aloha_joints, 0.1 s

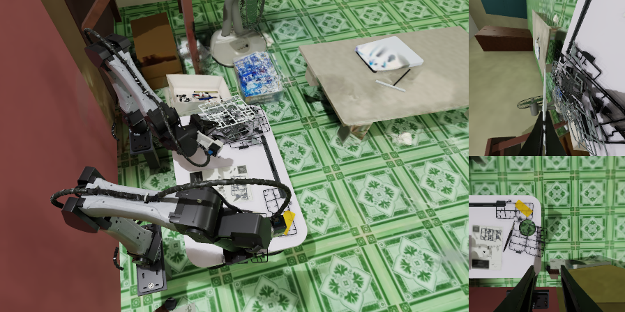R joints -24 78 82 -73 -9 -23, 280 -344 494, 40 0 -92, 0 -100 1, 39. L joints -57 85 41 -20 -70 26, 281 107 397, 87 39 -30, -27 -14 -95, 4. Camera 199 -537 1223, 12 52 -85, 98 -22 0
[-0.996, 1.487, 0.715, -0.347, -1.228, 0.457, 0.04, -0.422, 1.361, 1.439, -1.266, -0.165, -0.393, 0.42]

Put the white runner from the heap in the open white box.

[-0.997, 1.491, 0.714, -0.364, -1.235, 0.453, 0.00, -0.422, 1.361, 1.439, -1.266, -0.165, -0.393, 0.42]
